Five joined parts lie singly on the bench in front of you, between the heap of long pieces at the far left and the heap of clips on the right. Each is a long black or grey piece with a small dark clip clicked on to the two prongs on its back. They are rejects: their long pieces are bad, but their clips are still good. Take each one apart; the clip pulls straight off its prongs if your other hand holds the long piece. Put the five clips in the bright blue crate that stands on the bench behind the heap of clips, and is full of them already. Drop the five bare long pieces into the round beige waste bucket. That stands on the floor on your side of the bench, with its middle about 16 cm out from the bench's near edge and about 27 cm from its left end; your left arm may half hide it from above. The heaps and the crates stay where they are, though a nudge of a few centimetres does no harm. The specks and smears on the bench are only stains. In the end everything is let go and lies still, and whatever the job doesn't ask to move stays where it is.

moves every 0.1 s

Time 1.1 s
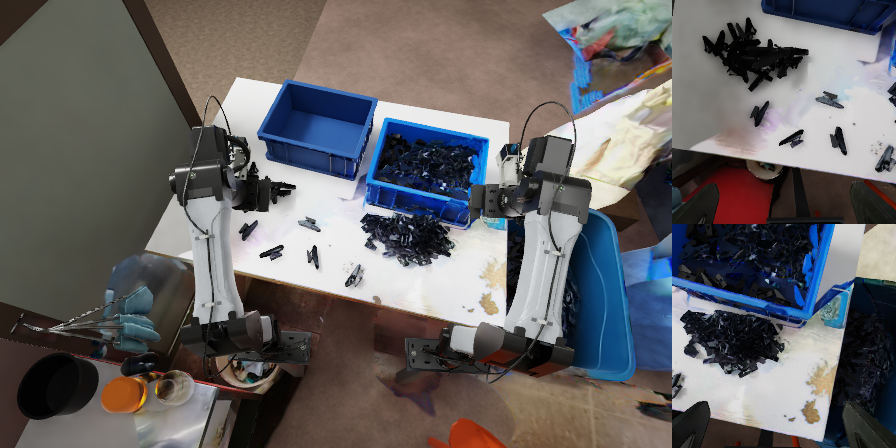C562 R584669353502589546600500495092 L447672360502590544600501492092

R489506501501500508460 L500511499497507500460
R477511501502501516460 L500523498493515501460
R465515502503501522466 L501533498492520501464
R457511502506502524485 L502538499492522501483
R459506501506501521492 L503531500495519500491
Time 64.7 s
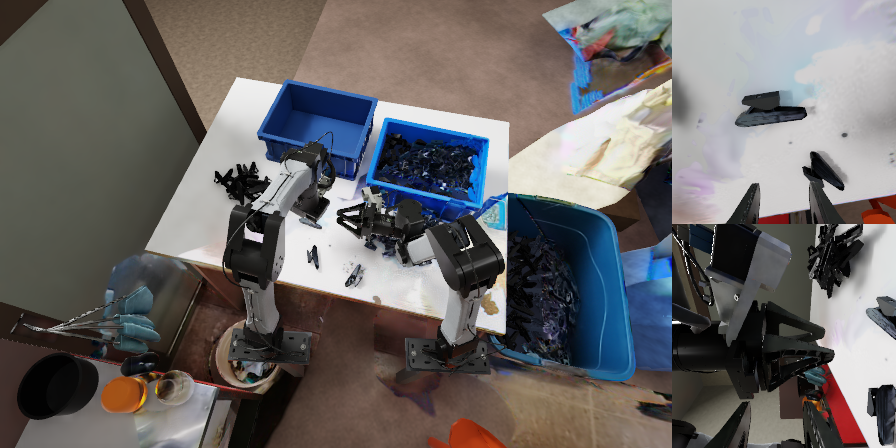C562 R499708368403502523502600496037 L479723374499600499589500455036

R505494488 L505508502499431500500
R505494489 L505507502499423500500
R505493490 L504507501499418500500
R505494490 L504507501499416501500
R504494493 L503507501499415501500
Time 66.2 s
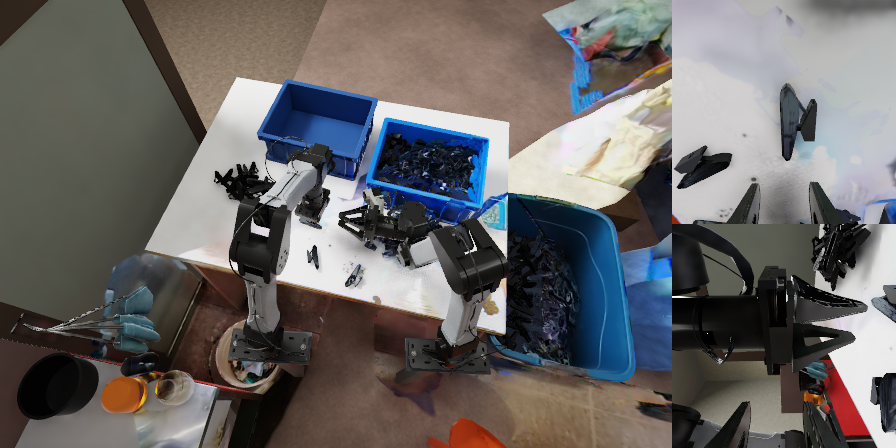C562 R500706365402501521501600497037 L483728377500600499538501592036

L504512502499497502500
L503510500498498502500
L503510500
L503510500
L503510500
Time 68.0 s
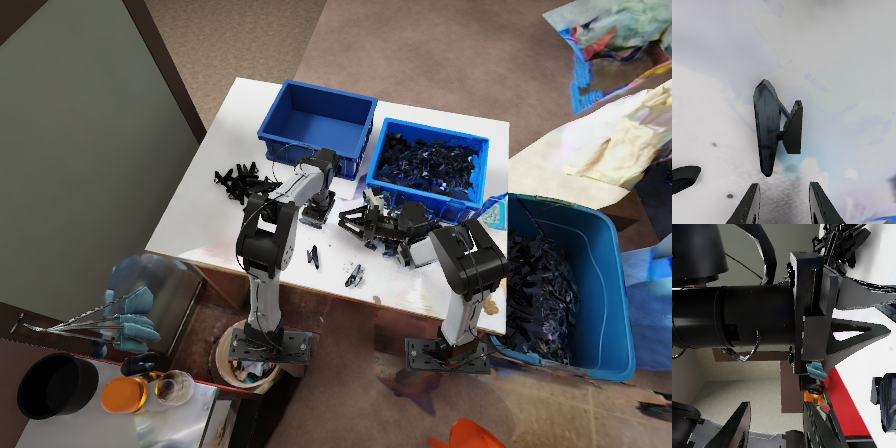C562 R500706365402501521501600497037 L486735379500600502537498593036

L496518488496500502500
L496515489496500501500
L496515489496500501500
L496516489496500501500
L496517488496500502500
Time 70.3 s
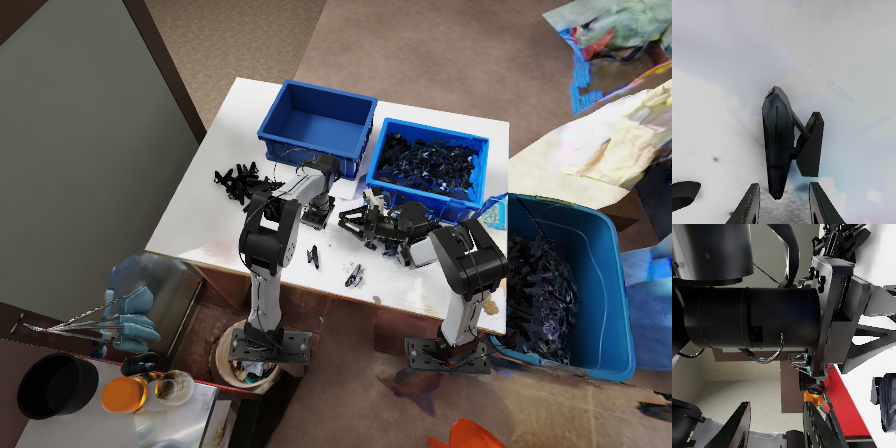C562 R500706365402501521501600497037 L486740378498600498536503593036

L499492498501500499518
L499493497501500499518
L499496497501500499509
L499498496
L498501496
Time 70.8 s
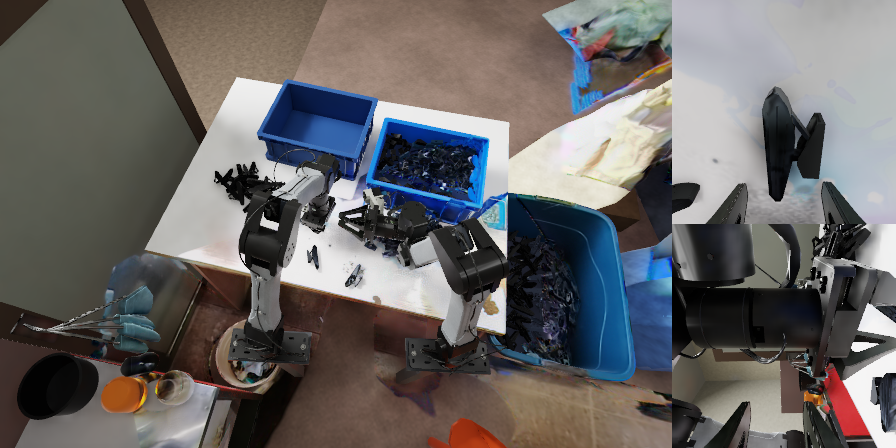C562 R500706365402501521501600497037 L486740378499600498536502593053

L498503496
L498504495
L498505495
L498503494
L498501495
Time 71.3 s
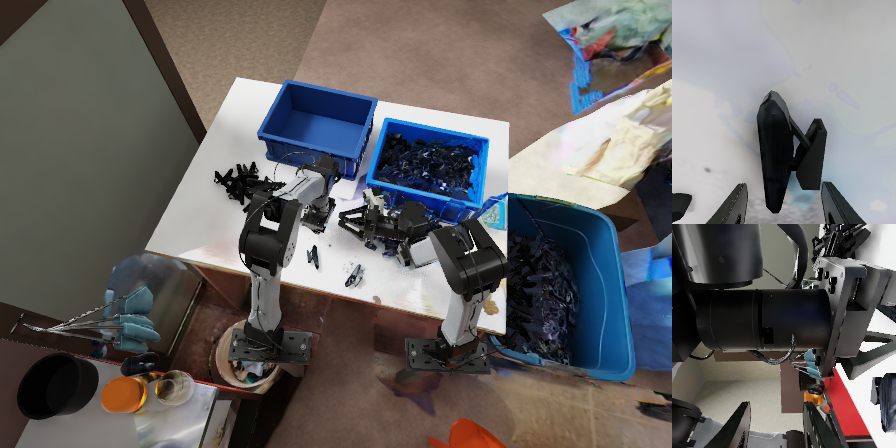C562 R500706365402501521501600497037 L486742378499600499537501593053

L498501494
L498501495
L498500495
L498500495
L498501495
L499501495
L499500495
L499500496
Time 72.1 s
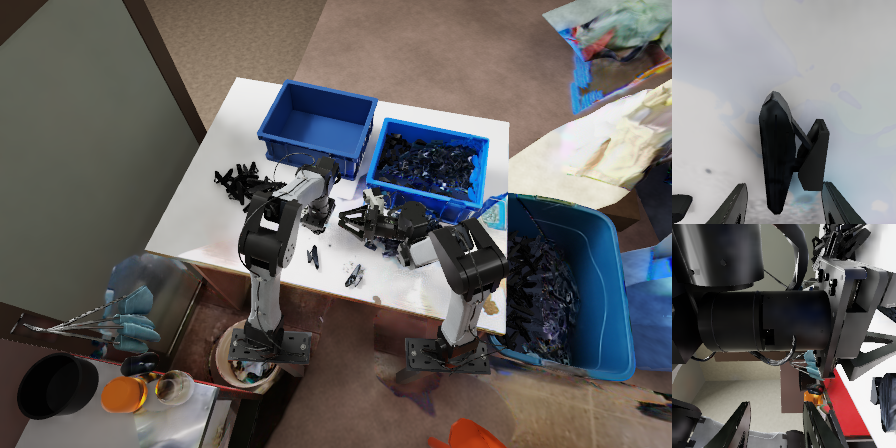C562 R500706365402501521501600497037 L486742378499600500537500593053

L499500497
L500500498
L500500498
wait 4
L500500499499501500495
L500500499499501500495
L501500500500501500492
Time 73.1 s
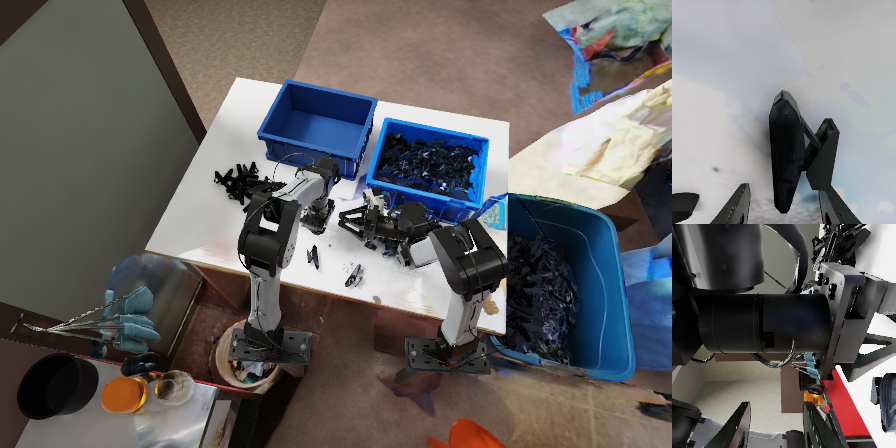C562 R500706365402501521501600497037 L485742377499600499537502593048

L501501501500500500492
L501501502500500500492
L500501502500500500492
L501500502501500500492
L501500503501500500492
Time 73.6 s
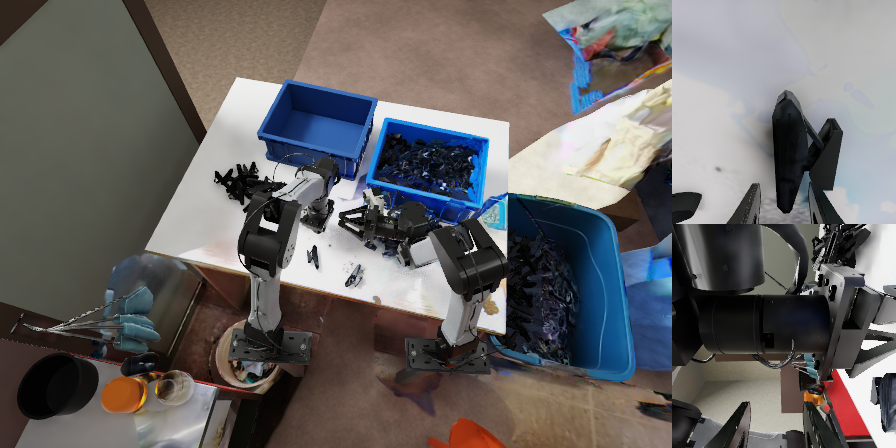C562 R500706365402501521501600497037 L485742376499600498537502593034

L501501503501500500492
L501500503501500500492
L501500502501500500492
L501500502500500500492
L500500502500500500492
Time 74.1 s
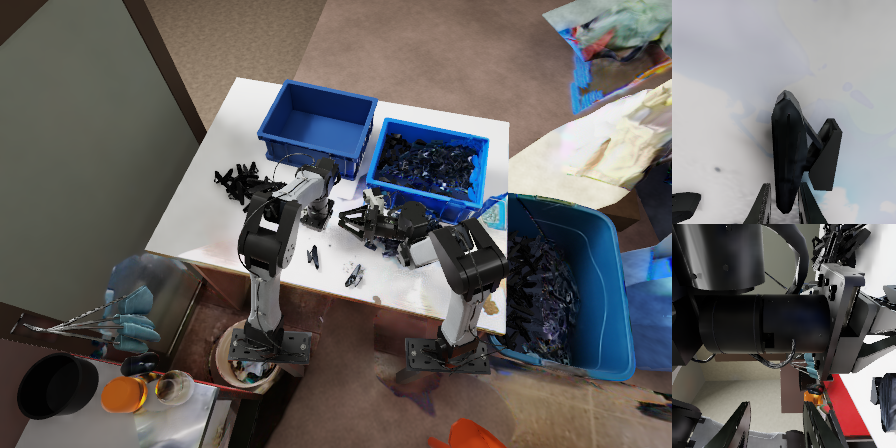C562 R500706365402501521501600497037 L485742376499600498537502593019

L501500502501500500492
L501500502500500500492
L500500501500500500494
L500500502500500500495
L500500502500500500495
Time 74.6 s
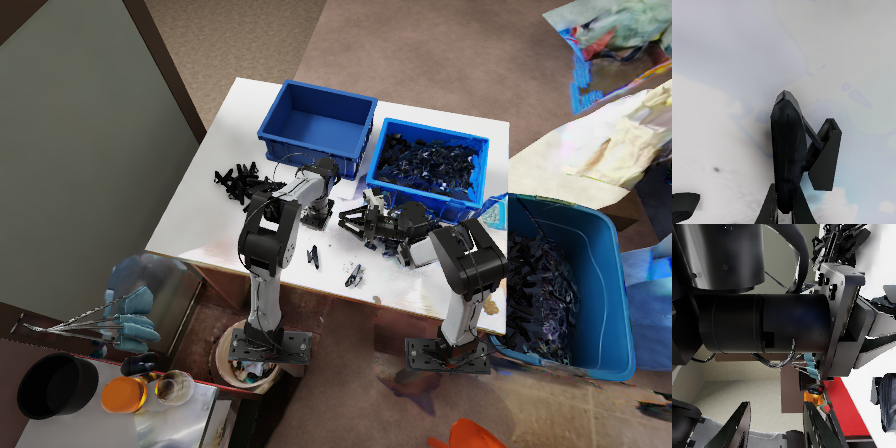C562 R500706365402501521501600497037 L485742377499600498537502593011

L501500501500500500495
L501500501500500500506
L500487500
L499475500
L497461498502506499500
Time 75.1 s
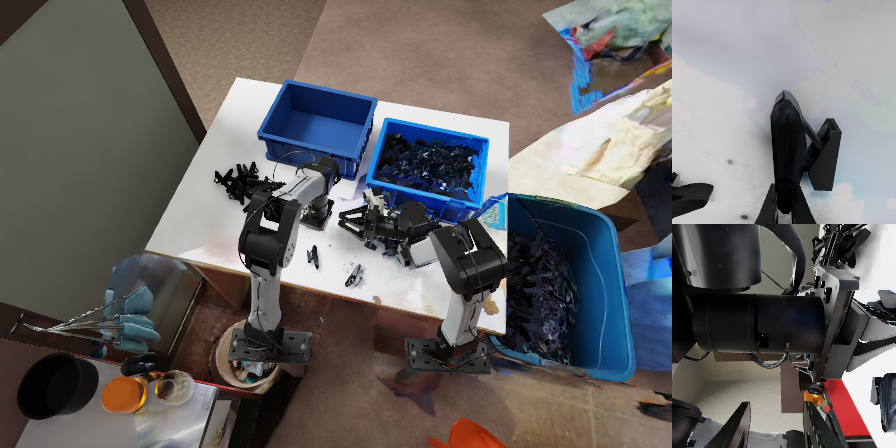C562 R500706365402501521501600497037 L485740375497600494537507593011

L496452499504511498500
L494445497506516497500
L497453503508536496500
L498466506507554495500
L498479505505569496500
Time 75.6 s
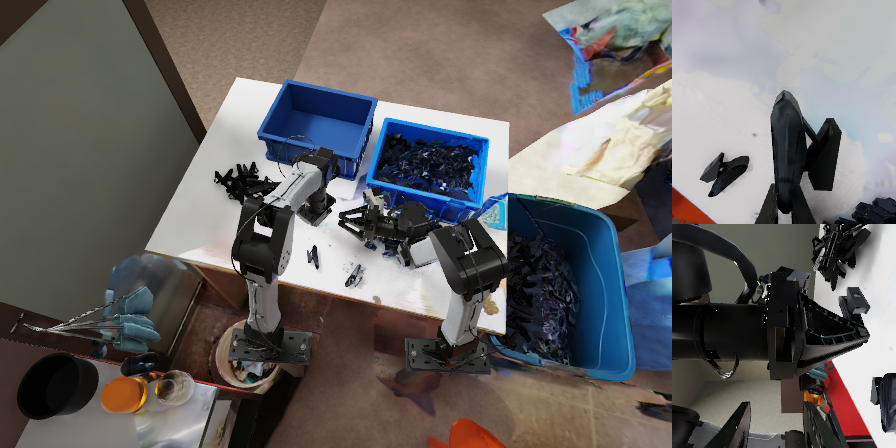C562 R500706365402501521501600497037 L484729373497600495569506572011

L497484503504576497500
L498484504504580497500
L498484504504582497500
R495502498500503500500 L497484504504583497500
R489505496500506500500 L497484504504584497500
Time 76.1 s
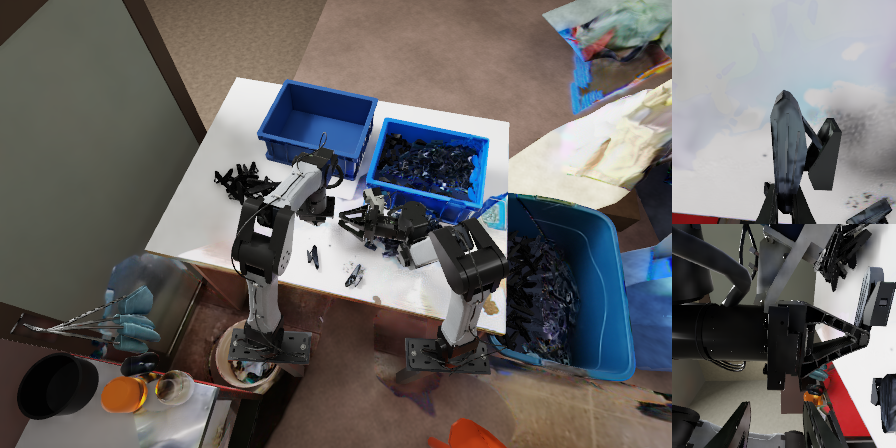C562 R500706365402501522500600498037 L484729373498600495599501483011

R487507496499508499500 L491473497504566497500
R486507497499508499500 L486464491504547497500
R489505500500509499500 L483457490506530497500
R492504501500508500500 L485458492507521497500
R491504502500507500500 L487465492506516498500
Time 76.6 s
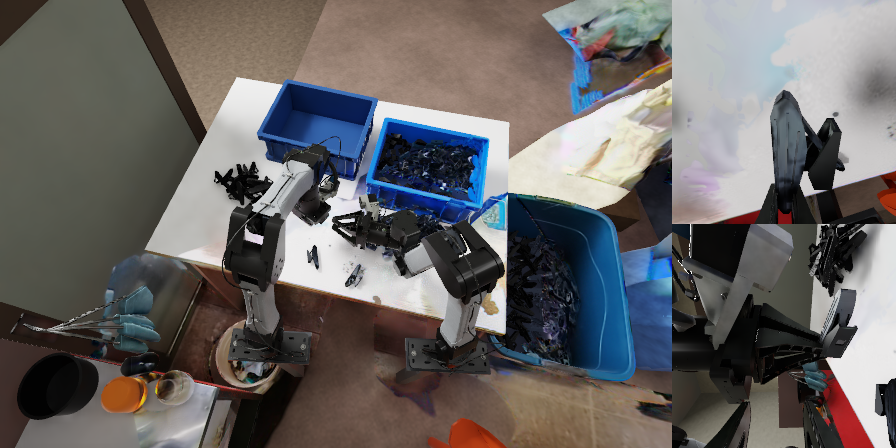C562 R496708364404502529501600498037 L480721369498600494577498436011

R491504503499505500500 L489472493505513498500
R491505502499504499500 L490475495505511498500
R492506502499503499500 L491476496506509498500
R492506502499503499500 L492476496506507498500
R492506502498503499500 L492477495505506499500
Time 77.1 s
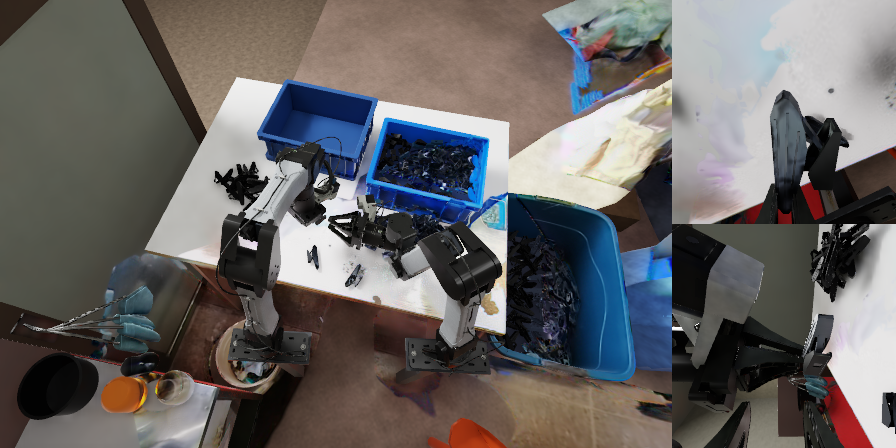C562 R493708364405501533501600499037 L477717367498600495568497427011

R492506503 L492478495505505499500
R492506503 L493479496505505499500
R493506503 L493479498506504498500
R494506503 L494481499506502498500
R494506503 L495483500506501499500
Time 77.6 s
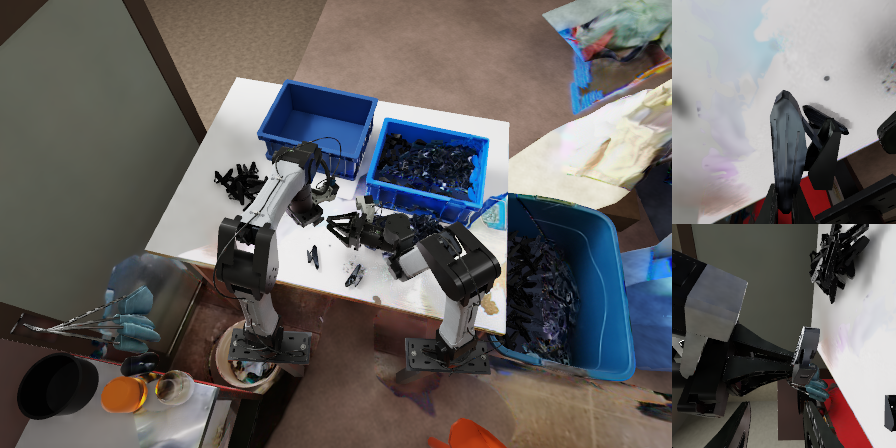C562 R492708364406502534501600498037 L476715365498600494564497423011

R495506503 L496484500505500499500
R494506502 L497485500505500499500
R495506502 L497485500505500499500
R495505503 L497486501505500499500
R497504503 L498491501503499499500
